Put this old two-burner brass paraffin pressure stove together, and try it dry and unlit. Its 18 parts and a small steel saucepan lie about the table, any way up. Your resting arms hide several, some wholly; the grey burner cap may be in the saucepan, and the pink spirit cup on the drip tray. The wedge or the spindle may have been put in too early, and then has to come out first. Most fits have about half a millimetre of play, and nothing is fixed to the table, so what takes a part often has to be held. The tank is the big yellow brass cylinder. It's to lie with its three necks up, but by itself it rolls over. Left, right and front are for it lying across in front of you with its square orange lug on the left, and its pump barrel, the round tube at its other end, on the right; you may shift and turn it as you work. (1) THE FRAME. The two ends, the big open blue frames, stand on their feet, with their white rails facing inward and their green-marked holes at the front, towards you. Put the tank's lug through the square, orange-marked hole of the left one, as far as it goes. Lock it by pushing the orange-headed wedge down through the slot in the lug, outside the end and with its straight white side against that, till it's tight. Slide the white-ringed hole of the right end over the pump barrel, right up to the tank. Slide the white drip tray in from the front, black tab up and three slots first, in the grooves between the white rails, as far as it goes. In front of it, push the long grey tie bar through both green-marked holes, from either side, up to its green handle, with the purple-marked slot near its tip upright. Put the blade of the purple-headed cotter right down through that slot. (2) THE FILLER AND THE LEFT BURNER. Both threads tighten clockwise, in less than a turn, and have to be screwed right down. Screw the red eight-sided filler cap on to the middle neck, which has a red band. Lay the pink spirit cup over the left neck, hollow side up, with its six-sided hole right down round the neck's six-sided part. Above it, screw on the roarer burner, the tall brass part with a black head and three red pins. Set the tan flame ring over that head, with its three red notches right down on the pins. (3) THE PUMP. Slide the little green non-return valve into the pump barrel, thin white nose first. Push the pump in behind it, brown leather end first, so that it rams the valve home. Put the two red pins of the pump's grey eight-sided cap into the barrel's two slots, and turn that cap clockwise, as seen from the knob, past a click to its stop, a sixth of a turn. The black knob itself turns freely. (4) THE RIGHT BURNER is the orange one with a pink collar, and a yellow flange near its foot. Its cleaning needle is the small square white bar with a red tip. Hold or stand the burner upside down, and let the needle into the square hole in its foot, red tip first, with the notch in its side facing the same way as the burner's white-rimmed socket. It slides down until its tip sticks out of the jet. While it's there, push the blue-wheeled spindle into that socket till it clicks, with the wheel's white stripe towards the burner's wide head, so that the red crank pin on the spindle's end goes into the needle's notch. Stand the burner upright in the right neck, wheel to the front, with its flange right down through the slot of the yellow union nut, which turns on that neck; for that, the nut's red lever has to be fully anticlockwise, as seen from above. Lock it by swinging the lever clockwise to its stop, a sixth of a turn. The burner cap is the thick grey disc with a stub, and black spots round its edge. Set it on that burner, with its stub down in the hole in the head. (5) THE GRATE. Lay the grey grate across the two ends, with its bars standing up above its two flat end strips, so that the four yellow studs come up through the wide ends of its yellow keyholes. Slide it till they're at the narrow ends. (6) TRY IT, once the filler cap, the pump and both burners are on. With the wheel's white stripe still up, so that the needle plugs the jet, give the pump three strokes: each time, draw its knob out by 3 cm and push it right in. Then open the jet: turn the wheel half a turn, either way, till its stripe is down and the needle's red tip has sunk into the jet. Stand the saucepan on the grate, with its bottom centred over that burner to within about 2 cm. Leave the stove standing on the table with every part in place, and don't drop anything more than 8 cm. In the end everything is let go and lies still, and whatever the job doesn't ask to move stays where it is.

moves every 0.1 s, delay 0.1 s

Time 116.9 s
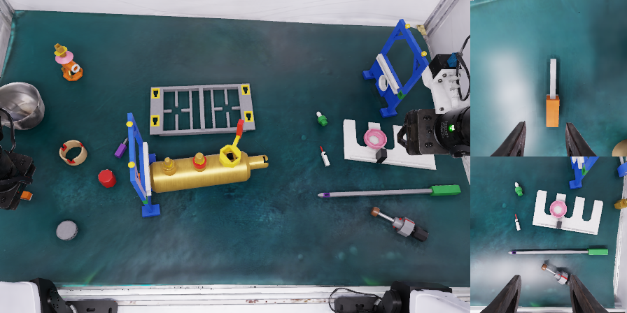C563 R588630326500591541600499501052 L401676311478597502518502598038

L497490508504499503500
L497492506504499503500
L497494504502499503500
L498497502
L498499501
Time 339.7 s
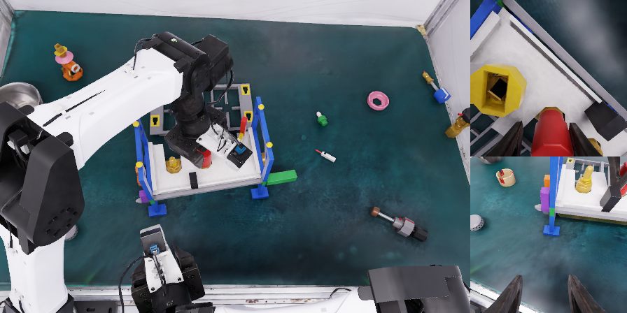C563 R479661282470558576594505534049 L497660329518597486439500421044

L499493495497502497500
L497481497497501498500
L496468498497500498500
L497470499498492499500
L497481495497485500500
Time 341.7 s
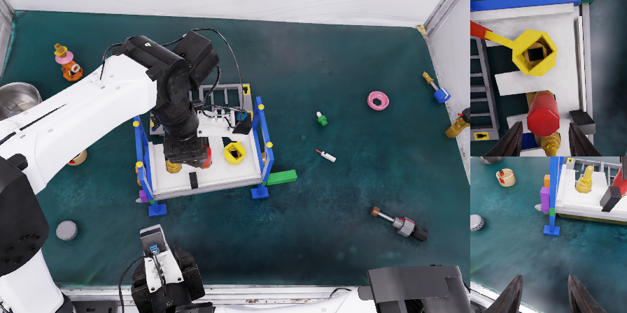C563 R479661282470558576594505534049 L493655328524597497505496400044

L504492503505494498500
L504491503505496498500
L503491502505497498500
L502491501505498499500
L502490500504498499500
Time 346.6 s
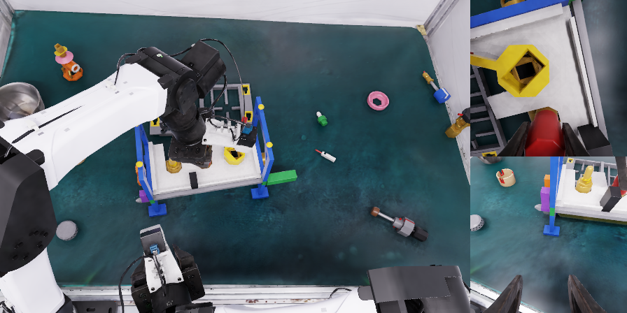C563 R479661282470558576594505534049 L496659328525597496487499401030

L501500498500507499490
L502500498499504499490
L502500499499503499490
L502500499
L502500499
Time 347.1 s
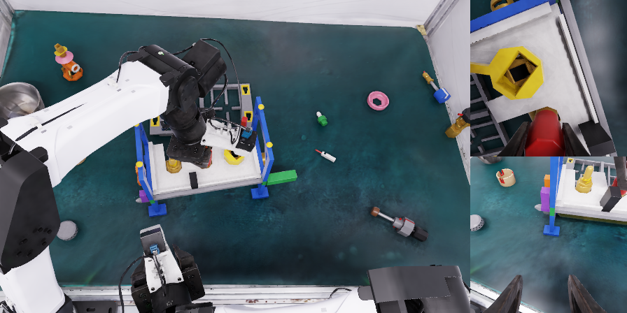C563 R479661282470558576594505534049 L497659328524597495479500402030

L501500498
L502500499
hold
L501500499500507499490
L500500499500515499490
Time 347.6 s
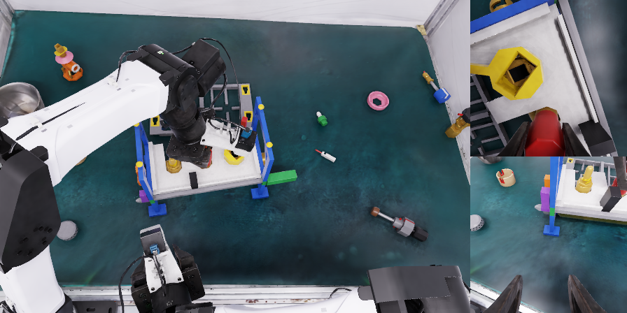C563 R479661282470558576594505534049 L497659328525597494478499402030

L500500499500522500490
L500500498500525500490
L500500498501519500490
L499500499501512500490
L499499499501506500490
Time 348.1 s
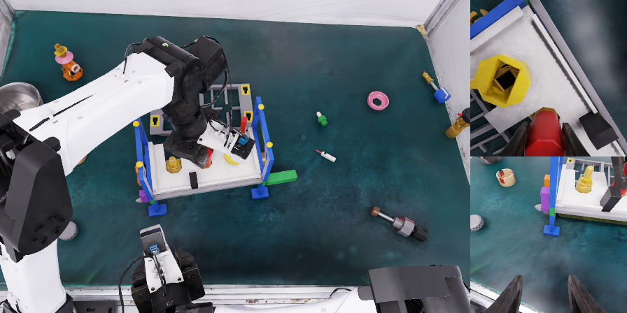C563 R479661282470558576594505534049 L497659328523596487458498409030

L500499501501503500490
hold
hold
L500499501501509500490
L500500501501517500490
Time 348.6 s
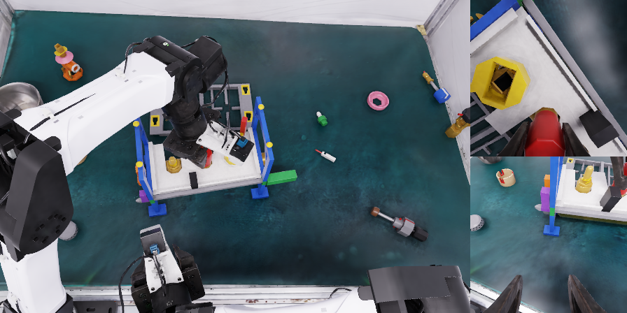C563 R479661282470558576594505534049 L497659328523596487453499412030

L499499500501523500490
L498499499501527500490
L498499499501520500490
L499499499501512500490
L499499500501506500490
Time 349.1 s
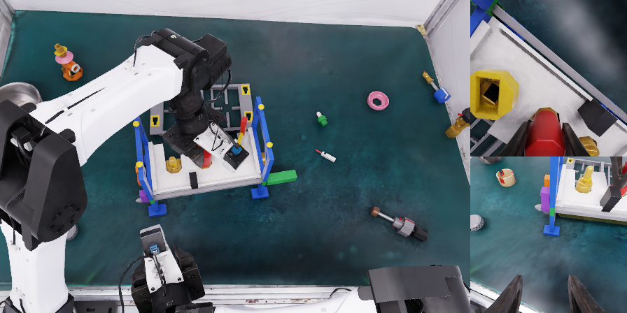C563 R479661282470558576594505534049 L497659328519596481433498425030

L500500501501503500490
hold
hold
hold
L500499501501506500490
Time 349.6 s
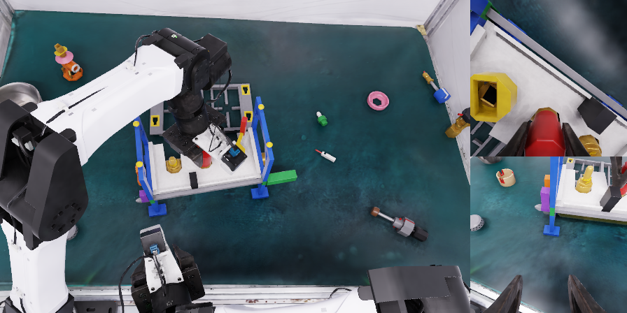C563 R479661282470558576594505534049 L497659328518596481430499428030

L499500501501512500490
L499499501501517500490
L499499500501520500490
L499499500502516500490
L498500499502512500490
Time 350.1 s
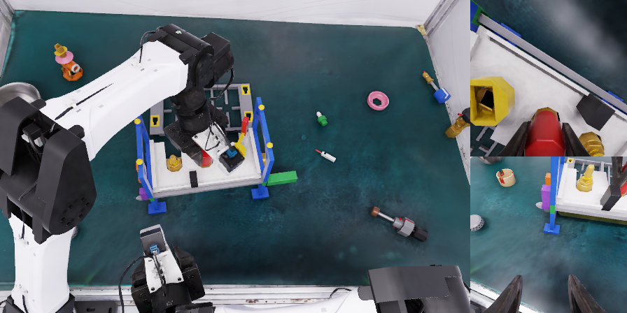C563 R479661282470558576594505534049 L497659328516596478423498437030

L498500498502509500490
L498500498502507501490
L498500498501507501490
L498499498501506501490
L498499499501505501490
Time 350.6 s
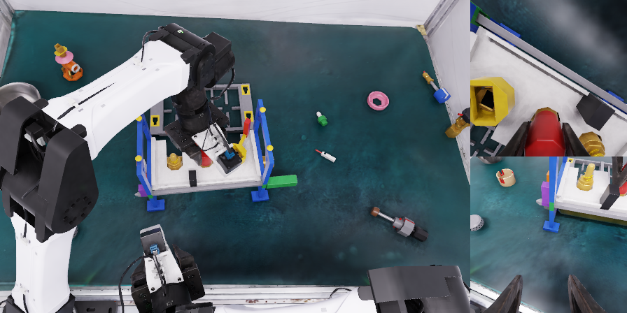C563 R479661282470558576594505534049 L497659328516596477419499441030

L498499499501503501490
L498499500
L498500500
L498500501
L498500501
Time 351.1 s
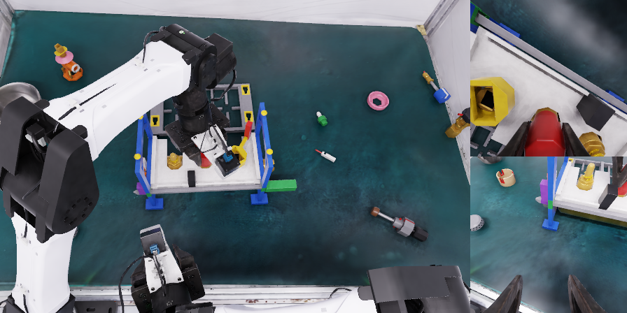C563 R479661282470558576594505534049 L497659328515596477417499444030

L498500501
L499500501
L500500501500500500490
L500500501500500500519
L500500501500500500519
L500500500500500500517
L499500499499497501500
L499501498498497501500
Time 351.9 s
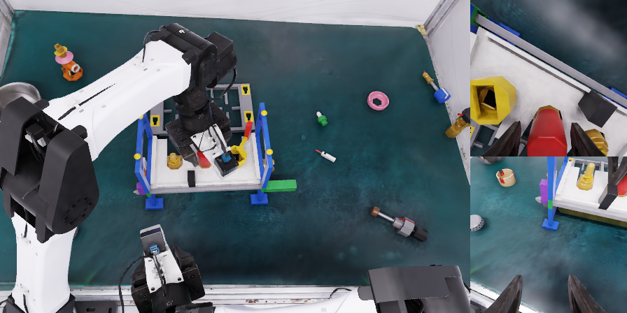C563 R479661282470558576594505534049 L497659329515597478415501447048

L499501498498496501500
L498495499498497501500
L497490500498497500500
L495477503
L493467504499498500500
L492474501
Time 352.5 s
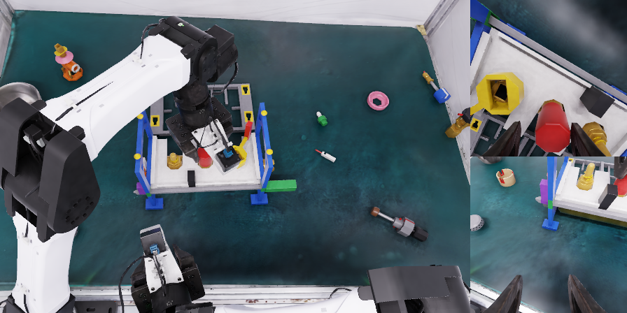C563 R479661282470558576594505534049 L498655330516597480416502446048

L491486498497499501500
L492497494496499502500
L493500495496499502500
L495500497497499501500
L496500498
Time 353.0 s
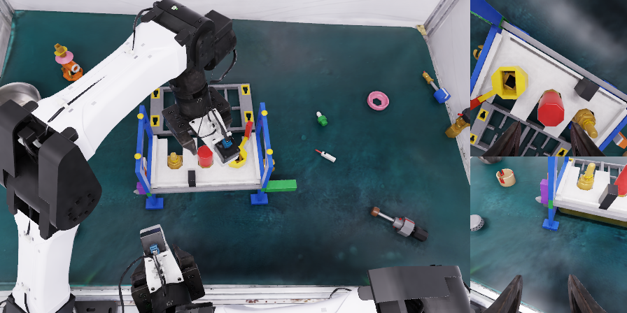C563 R479661282470558576594505534049 L497650330515597480416502445048

L497500499
L498500499
hold
hold
hold
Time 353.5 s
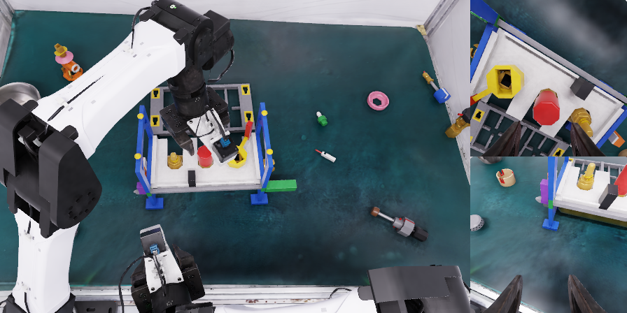C563 R479661282470558576594505534049 L496650330515597478417500445048

hold
L494492505501492500500
L488485510503484500500
R505486503500500499517 L484481512504480500500
R509472506500501499517 L484477511505479500500
R513458509499502499509 L486474509506480500500
R509460508 L491477505506485500500
R513462515498503500500 L490478505506485500500
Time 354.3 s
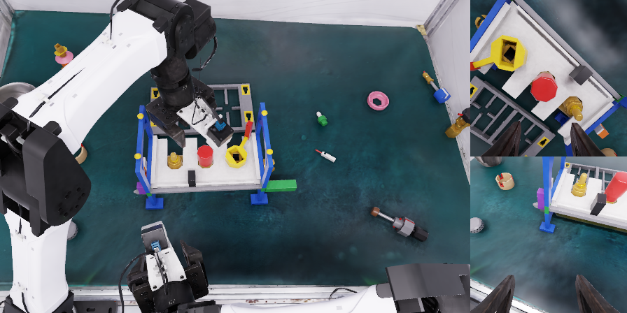C563 R480655283470558576594505533066 L490647334518597482430499428048

R519469521498505497500 L487479506506484500500
R522469525497506496500 L484478508507482501500
R517474519497504497500 L486481507507486501500
R518475520496505498500 L487483506506485501500
R521478524495506497500 L486484505506484501500
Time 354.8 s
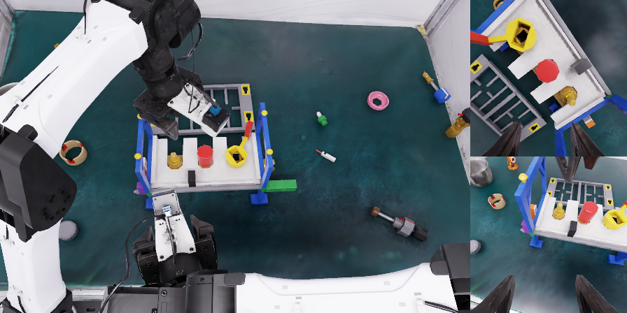C563 R486643291476559577596505526066 L486642336520597488444501417048

R524476530494508496500 L483483507506482501500
R520480524495506497500 L486484507507485501500
R521482523495507498500 L486483507507485501500
R523485525494507497500 L486485506507484501500
R525484531493509497500 L484484506507482500500
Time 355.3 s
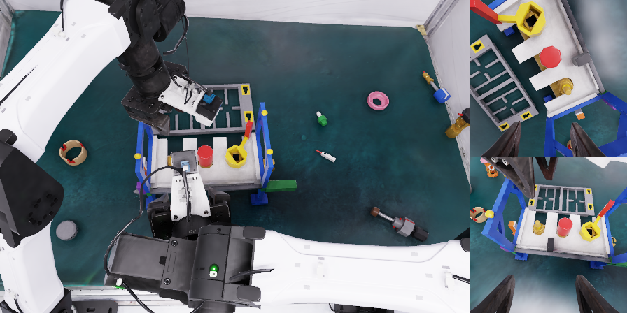C563 R492636301486563576599504515066 L481639337520598492459501409048

R521486526494508498500 L486486506507485500500
R522489524494508498500 L486485507507485500500
R524493524493508498500 L486485507507484500500
R527494530492510498500 L484486506507482501500
R522495525494508499500 L486486506507485501500
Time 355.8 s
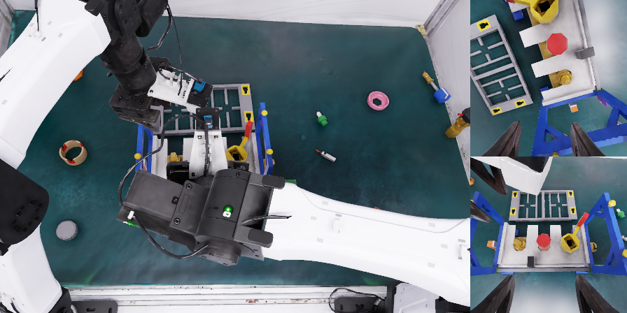C563 R501631313497568573600503502066 L476636337521598496476502403048

R521498524493508499500 L486486505507485500500
R522501523492508498500 L485487505507484500500
R525501529491510498500 L483487505507481500500
R521503524493508498500 L487487506508485500500
R521509523492508497500 L487487506508485500500
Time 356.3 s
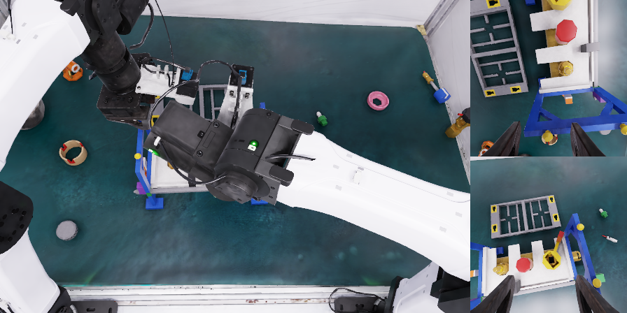C563 R511628326506572569599505486066 L471634337520598501494502400048

R522511523491508498500 L486488505508484500500
R525510528490510499500 L482488505507481500500
R522508523492508499500 L486488505507485500500
R522509521492508499500 L486488506508484500500
R522511521491508499500 L486489504507484500500
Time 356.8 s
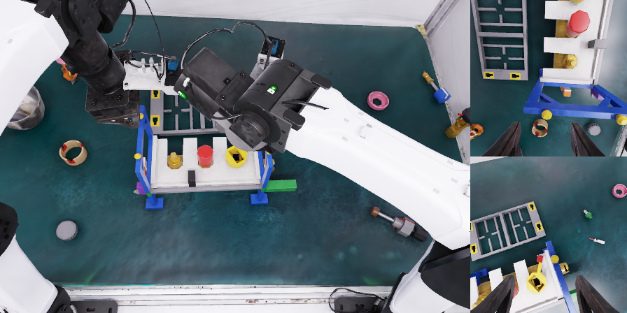C563 R521629337516577562596503471066 L466633337520598505511503401048

R526512526491510500500 L483490503507481500500
R523512521492508500500 L486489505508485500500
R523513519492508500500 L486489504508484500500
R524513520492508501500 L485489505508483500500
R527515525491510502500 L482490504508481500500
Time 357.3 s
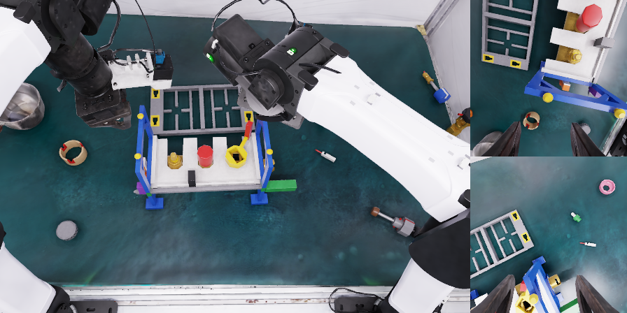C563 R530631346523581554591502458066 L461632335519598509528503404048

R523514519492508501500 L486490505508485500500
R523515518492508502500 L486491504508485500500
R524516517492508502500 L486491504508484500500
R528517522492509503500 L483492503508481500500
R524516518493508502500 L486491505508484500500
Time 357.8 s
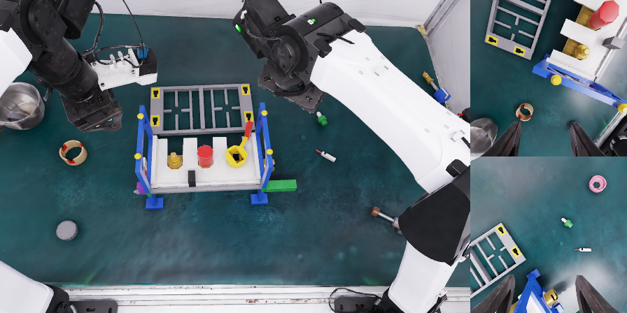C563 R541635355527585546584502446066 L456631334517598513545504411048

R524517516493507503500 L486491505508484500500
R525518516493508503500 L485491504508483500500
R529520519493509504500 L483492502508481500500
R524518516493507503500 L486491503508485500500
R525520515493507503500 L486491504509484500500
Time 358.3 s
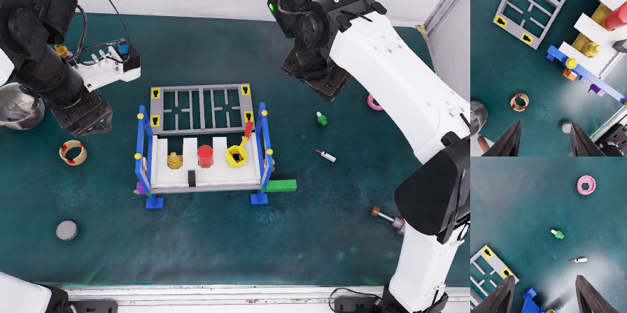C563 R553639363530588537576501434066 L451631332516597516561503421048

R525520515494507504500 L485493504509483500500
R529522517494509505500 L483494503508481500500
R524519513494507504500 L486492505508485500500
R525521514495507504500 L486492505509484500500
R525522513495507505500 L485493504509483500500
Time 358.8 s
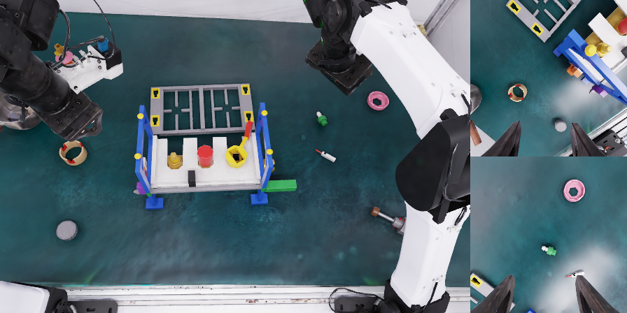C563 R565645369531591529566501425066 L447631330514597520574503432048

R529525515495508506500 L483493502509481500500
R523521514496506505500 L486491504509485501500
R525523514496507505500 L486492504509484500500
R525523513496507505500 L485494504509483500500
R528527515496507506500 L482494502509481500500
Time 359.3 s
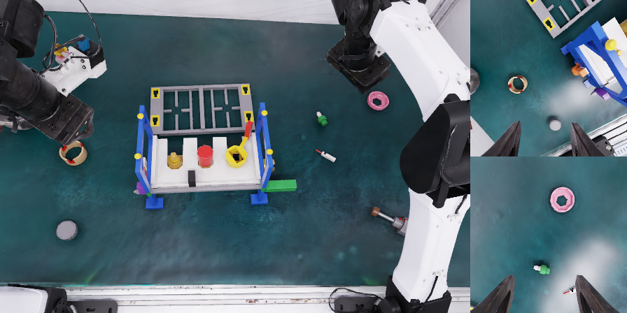C563 R577652373530593521558500418066 L443631328512597523584503446048

R523523512497506505500 L486492504509485501500
R525525511497506505500 L486492505510484501500
R525526511498506505500 L485493504510483500500
R528529513498507506500 L482494502509481500500
R522526511498505505500 L485492504509484500500
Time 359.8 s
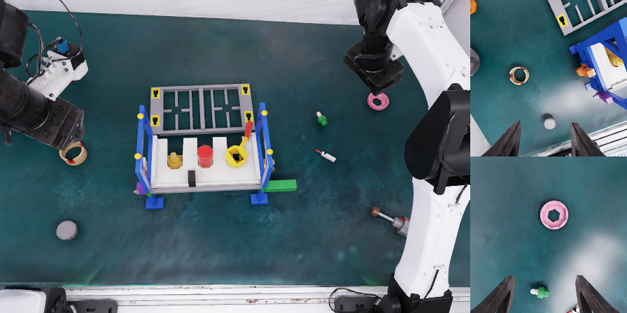C563 R588659377528595515549500413066 L439631325509596527593501462048

R523525510498505505500 L487492505510485501500
R519523508498504505500 L488494505509486501500
R517522508499504505500 L487494505509486501500
R515522507498504504500 L487492506509487501500
R513521505498503504500 L488492506509489501500
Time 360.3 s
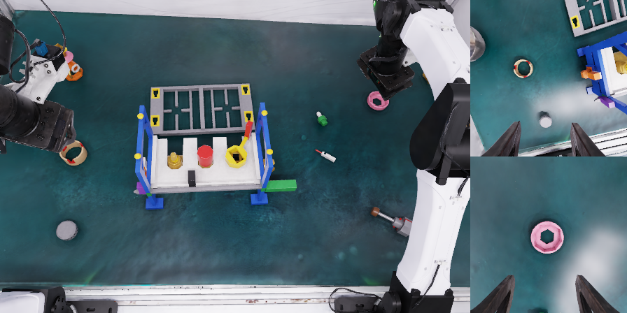C563 R597666379526596512541500409066 L435631323507595529597500477048

R511518505499503504500 L490493506509491502500
R508515503499502503500 L491493506509492502500
R504513503499501503500 L490493506509490502500
R501512502498500503500 L487492505509488502500
R500512501498500503500 L486492504510486501500
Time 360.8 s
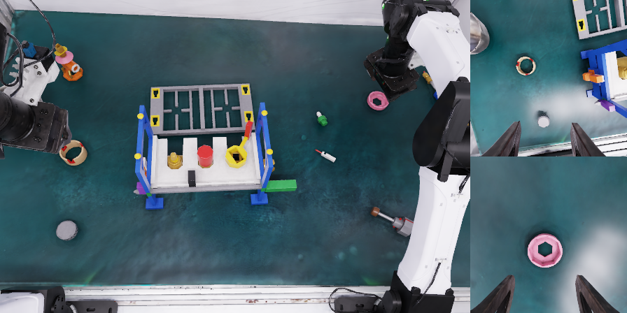C563 R601669381525596511538501407066 L434631322506595531599499485048

R500511501498500502500 L485493504510485501500
R500509500 L486493505510487501500
R500509500 L489492507509490502500
R500508500 L491492508508493503500
R501505500 L493493509508495503500
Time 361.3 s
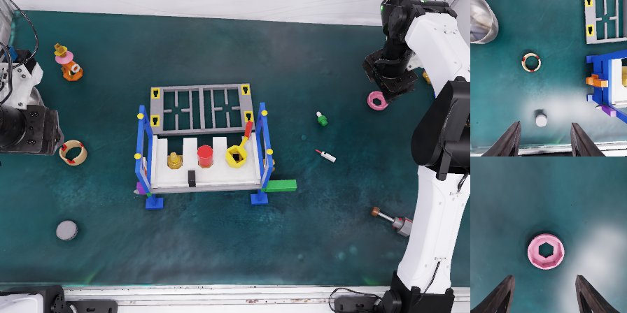C563 R601671381524597510538500407066 L431631321504594534600497497048

L493493509508496504500
L494493509508497504500
L494493508507497504500
L495493507507498503500
L497495506505499502500
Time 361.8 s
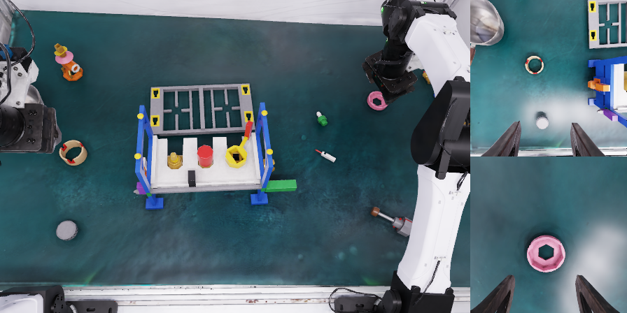C563 R601672381523597510537500407066 L430631322501593537600499500048

L498497504
L500499502
hold
hold
hold
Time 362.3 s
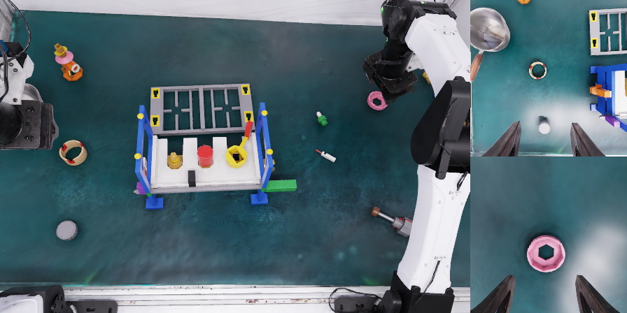C563 R601672381523597510538500407066 L429629323499591541600500501048

hold
R502509501
R504516501500499499500
R504518500
R505522499
R506519500
R506520499499499499500
R506520497
